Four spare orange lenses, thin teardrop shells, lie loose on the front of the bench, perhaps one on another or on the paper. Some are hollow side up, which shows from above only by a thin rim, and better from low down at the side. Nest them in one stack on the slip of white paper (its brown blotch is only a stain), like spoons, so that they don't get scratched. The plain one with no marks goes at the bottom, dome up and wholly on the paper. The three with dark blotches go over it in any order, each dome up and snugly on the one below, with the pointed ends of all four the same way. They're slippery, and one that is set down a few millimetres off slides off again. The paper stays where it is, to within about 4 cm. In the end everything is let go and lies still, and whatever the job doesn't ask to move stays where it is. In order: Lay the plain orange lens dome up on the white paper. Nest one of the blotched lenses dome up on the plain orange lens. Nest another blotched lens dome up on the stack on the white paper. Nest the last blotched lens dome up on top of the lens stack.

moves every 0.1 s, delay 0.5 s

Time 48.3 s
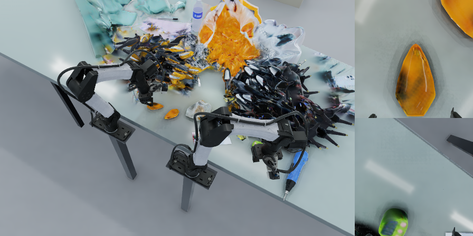C559 R591762354500600500400500490065 L469777442528596501504499400060

L510528496
L508527496498499503500
L507523496499498503500
L504517497499498502500
L502514498500497502500
L500509500500497502500
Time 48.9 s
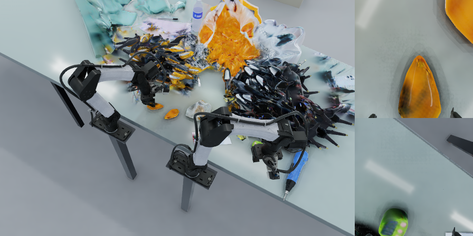C559 R591762354500600500400500490065 L473782443530595502502501400060

L499505499500498503500
L498503500500498503500
L498502501
L498502501
L499502501
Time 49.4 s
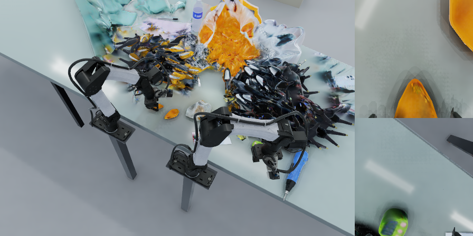C559 R591762354500600500400500490065 L476789442530595501502500400060

L499502501
L498502501
L499501501
L499501501
L499501501
L499501501
L499501501
L499501502
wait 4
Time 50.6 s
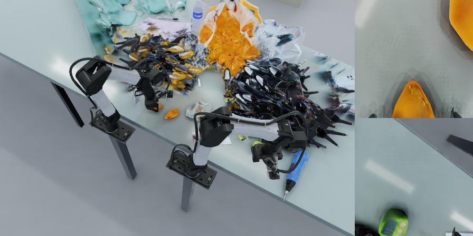C559 R591762354500600500400500490065 L476790441529596501503500400060

L501499501500500500494
L501499501500500499494
L501498501500500499488
L501498501500500499488
L501498501500500499488
L501498501500500499492
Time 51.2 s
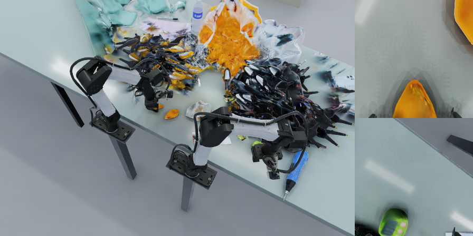C559 R591762354500600500400500490065 L475790442527596501504500400057

L501498501500500499493
L501498501500500499494
L502498500500500499504
R493498505502499498519 L502491500
R486496510503497496519 L501484500
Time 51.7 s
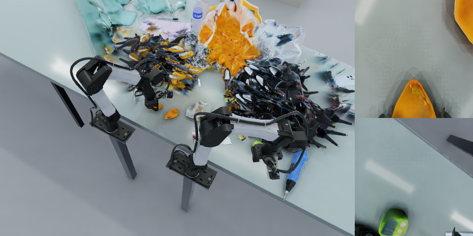C559 R591762354500600500400500490065 L475790442527596501504500400044

R474492523509492491508 L505469502499494493500
R468489534513488485500 L510457505499487485500
R468488549520481481500 L514452504494478477500
R471490559524476480500 L514454503489473473500
R469491563527472481500 L514459498483472471500
R464490564528469483500 L513465494480472471500
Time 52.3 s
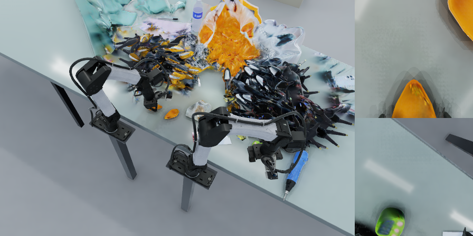C559 R587761355502600502401503490084 L473788440525597499504498400044

R458487562529467484500 L511471490475475472500
R455485560530465484500 L510475488472478473500
R450484557531463485500 L511476488470481473500
R446483555531461486500 L512476487469484473500
R441481551532459487500 L512476486468487474500
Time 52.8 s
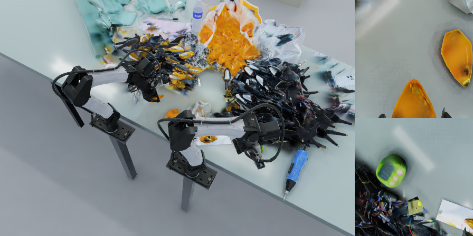C559 R577756374527591532411537472084 L478769443556583505532484407044

R438479547532458487500 L511477485467490476500
R434478542532457488500 L510477485465494478500
R431477538532456488500 L509478485465497479500
R427476531532455490500 L509478485465500481500
R424477525531455492500 L508479484464503483500
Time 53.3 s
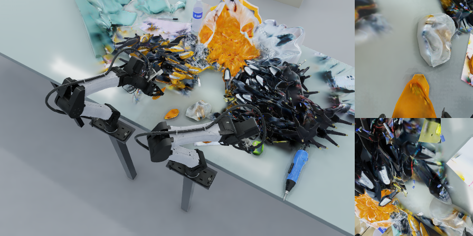C559 R561750394522566572437566458084 L483757443582558503541445427044

R422480512530455493500 L509479484464506485500
R420482500528455496500 L508481485463508488500
R425485494526457497500 L509481484463510492500
R430485493524458497500 L510480483463512495500
R439491497515464502500 L512480483467513498500
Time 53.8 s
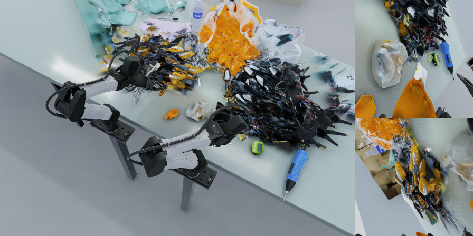C559 R537741409486532594475590465084 L489745441596528494522415452044

R447498501505470507500 L514481482470513500500
R460506509494481511500 L516487483479509502500
R470510516489489511500 L517490486487505502500
R481509520492497506500 L514496490495502500500
R488505521496501503500 L512502496
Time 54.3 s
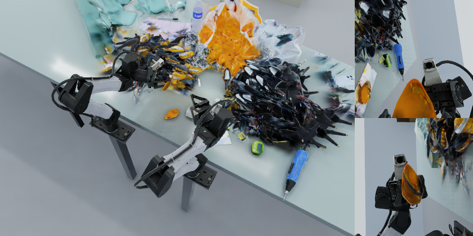C559 R510731411439502579509600504084 L495733439597504478500402483044

R494501514 L508503501
R498497508 L504503502
R499494503503501499500 L502502501
R497495501503500499500 L501501500
R497495500503499499500
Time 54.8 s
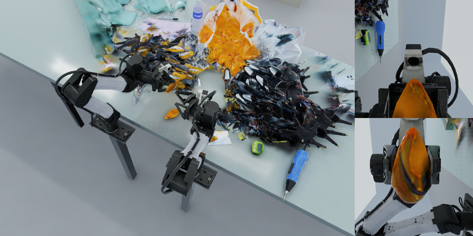C559 R497733416424500565499600498084 L500731432595501468501400500044

R496495500
R496496499
R496495499
R496495499
R496495499 L500502500
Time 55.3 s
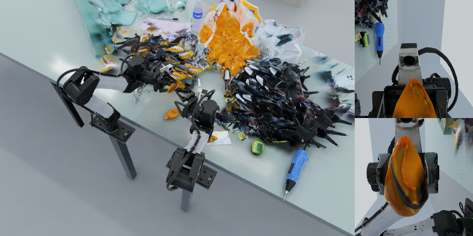C559 R498733419426500567498600498084 L501732432595501469501400501044

R496495499 L500502500
R496495499 L500503500
R496495499 L500503499
R497496499 L500503499
R498496499 L500503499
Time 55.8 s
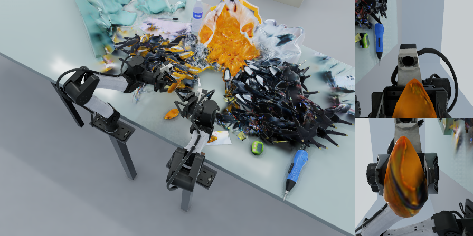C559 R498733419426500567498600497084 L501732432595500469500400500044

R499497500 L499503500
R499498500 L499503500
R499498500 L499503500
R499497499 L499503500
R500497500 L499503500
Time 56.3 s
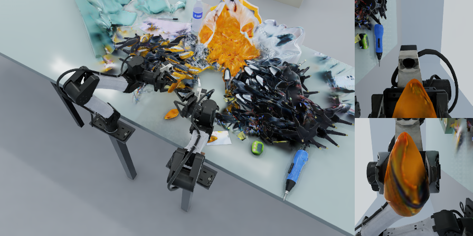C559 R497733419425500567499600499084 L501731432595500469500400500044

R500498500 L500503500
L500502500
R499498499
R500498499
hold
R497498504
R495498509501501500500
R492498515501503501500
R493500518501505501500
R495500519500506502500
R497500518500507502500
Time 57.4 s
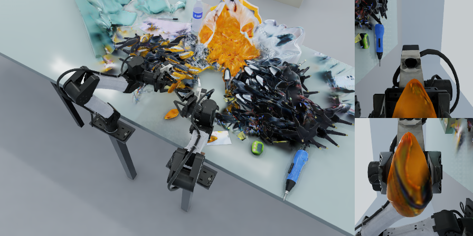C559 R496733419425500566499600499084 L501732432595501469501400500044

R498499514500506501500
R499499511500504501500
R501498508501503500500
R501499505
R500498502
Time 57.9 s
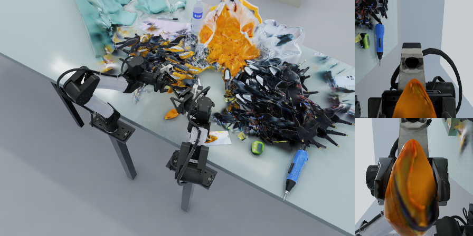C559 R492733425426498568498600500084 L501732432595501469501400500044

R500498501
hold
hold
hold
hold
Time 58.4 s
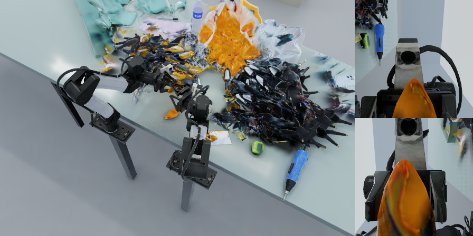C559 R492733427429498570497600500084 L501732432595501469501400500044

R499498501
R499497501
R499497501
hold
hold
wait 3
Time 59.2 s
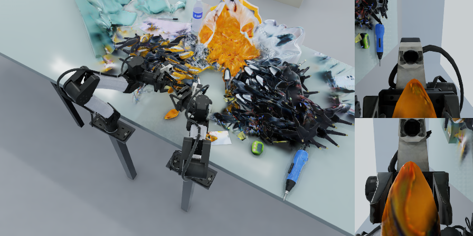C559 R492732428429497571497600501084 L501732432595501469501400500044

hold
hold
R500500500500500500494
R500500500500500500494
R500500500500500500488
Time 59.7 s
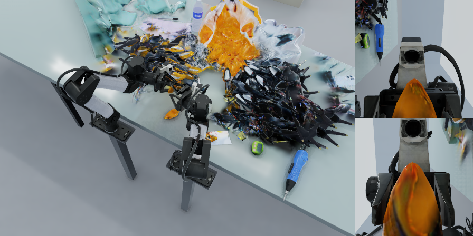C559 R492732428429498571497600500084 L501732432595501469501400500044

R500500500500500500488
R500500500500500500488
R500500500500500500488
R500500500500500500488
R500500500500500500488
R500500500500500500488
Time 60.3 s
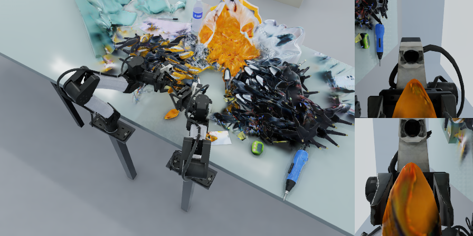C559 R492732428429498571497600500068 L501732432595501469501400500044

R500500500500500500491
R500500500500500500493
R500500500500500500494
R500500500500500500494
R500500500500500500504
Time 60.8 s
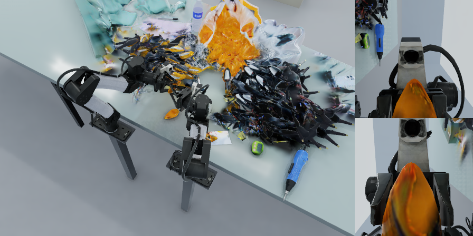C559 R492732428429498571497600500048 L501732432595501469501400500044

hold
hold
hold
L500500500500500500522
L500500500500500500522
L500501500499500501513
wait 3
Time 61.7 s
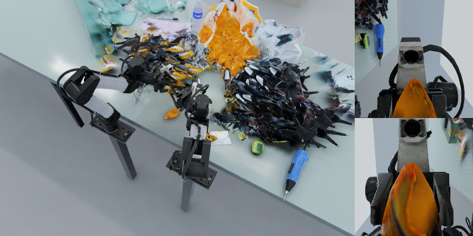C559 R492733428429498571497600499048 L501732433595500470500400500053

R506499493 L493500502
R513500486 L486499504
R521509476492506500500 L475505503503498502494
R527522469481511500500 L468511500505496504494
R525524469478515497500 L471517495512494507500
R523519475479516493500 L478520492519493509500
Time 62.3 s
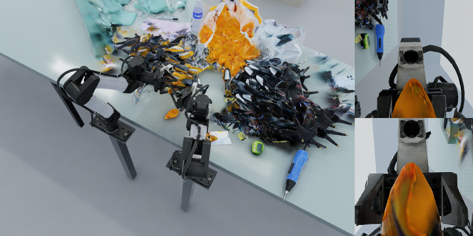C559 R492732428429498571497600500048 L501733433595501470502400501065

R522511482480516488500 L486520492527493512500
R524512486479518485500 L491520497532493514500
R525515489477517483500 L496516500537496517500
R527519489474517482500 L499509504541498518500
R526523489471514481500 L500507507544502520500
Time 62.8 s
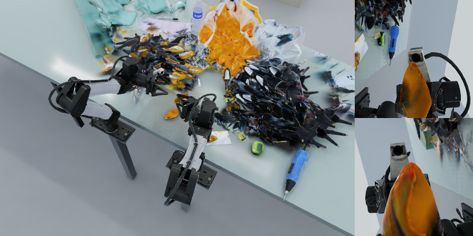C559 R500740415440521577492595468048 L490741431596515476517402505060

R526526488468513482500 L499509509544503522500
R527528486466511481500 L499512510545507524500
R528528484465510481500 L498514511545509526500
R529528483464507482500 L498517512546512528500
R529529481463506482500 L499517512547515528500
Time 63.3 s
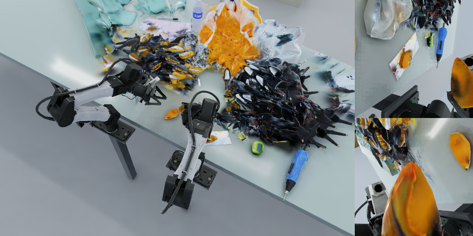C559 R507746408460558571496576436048 L485754424585550486546415475060

R529531480463503483500 L502518514544516525500
R529533479464500484500 L504519515541516522500
R529532483475499488500 L508515517529510513500
R526531486484498492500 L514510518519504504500
R521527487491498495500 L517505517511501498500
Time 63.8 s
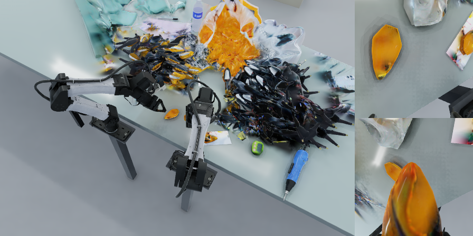C559 R515757400479592534503535406048 L483766419556583503560461430060

R517529487492499497500 L512508512506500499500
R511522487493499498500 L505507508504500500500
R506515486494500499500 L501504506
R504512487495500500500 L500501505
R503511488495501500500 L500500505
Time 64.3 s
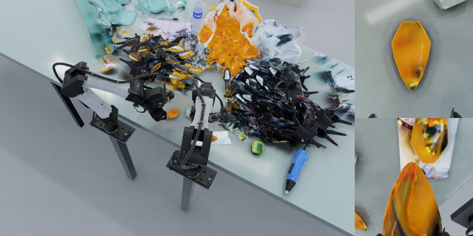C559 R523768397491600505506505400048 L486776423541588523553498415060

R503510488495501500500 L500500505
R502510488495501500500 L500500505
R502510488495501500500 L500500505
R502510488495502500500 L500500505
R502509489495502500500 L500500504
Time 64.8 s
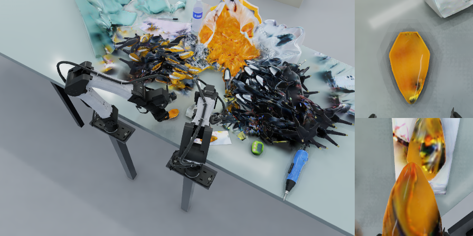C559 R526771396493600503508504400048 L487778423541588524552500414060

R502509489495502500500 L500500503
R502509489495502500500
R502509489495502500500
R502509489495502500500
R502508490496501500500
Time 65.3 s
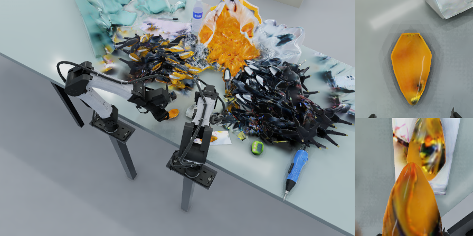C559 R526771396493600503508504400048 L487778424541588526552501415060

R502505493497501500500
R501503496
R500502497
R500502498
R500502497
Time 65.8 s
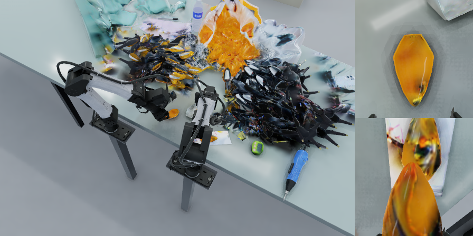C559 R526772394493600501507501400048 L487778424541587526553501415060

R500502498
R500502498
R500502498
R500502498
R500502498
R500502498
R500501498
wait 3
R504505498 L504505502
R507509498500500498500 L508511505
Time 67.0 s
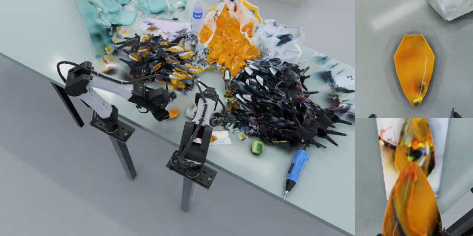C559 R526773394493600499506500400048 L487778424541587526553501415060

R512516498501499496500 L511519507500499501500
R515520498502499495500 L511523508
R514521498501499495500 L510522506499499502500
R512519498500499495500 L508519505
R510516500499499496500 L507514502
R508514500 L505511501
R506511501 L503506499
R505509500 L502503498
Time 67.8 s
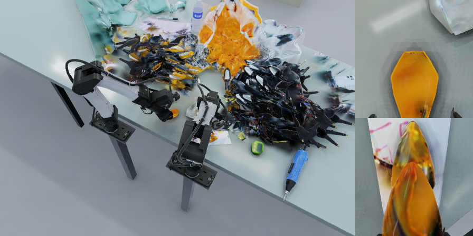C559 R531780393497600502505502400048 L492785428541587528555501416060

R503505501 L501501497
R501502500 L502501497
L502501497
L501501497
L501500496
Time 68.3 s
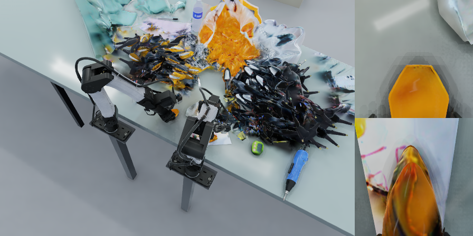C559 R534786393500600501506501400048 L494789430540587529556502417060

L501500496
L501500496
L501500496
L501500496
L501500497
L501500498
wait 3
R500503501
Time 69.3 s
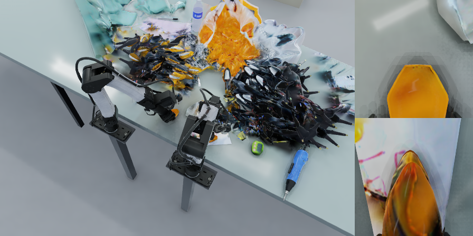C559 R534786393500600501506501400048 L494789429540587528555501416060

R500506502
R500506501
R499504499
R499502499
hold
hold
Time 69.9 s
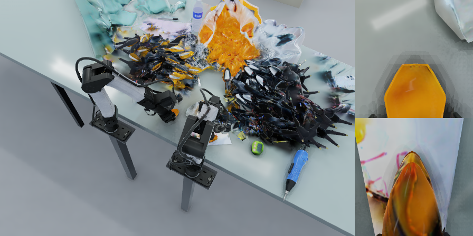C559 R534787394501600502506502400048 L494789429540588527555501416060

R499502499
R500502498
hold
hold
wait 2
R500500500500500500530 L501499500500499500494
